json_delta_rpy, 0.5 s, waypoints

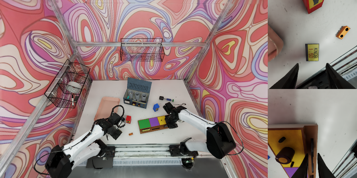R 176 -223 47, -1 0 -100, -99 -16 1, 21. L 120 202 58, 12 -11 -99, -65 -76 0, 62. Camera -121 64 886, 64 -1 -77, -1 -100 0

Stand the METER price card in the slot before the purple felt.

{"right": {"position": {"x": 1.2, "y": 0.0, "z": 1.0}, "grip": 0.00}, "left": {"position": {"x": -0.1, "y": 0.1, "z": 0.0}}}
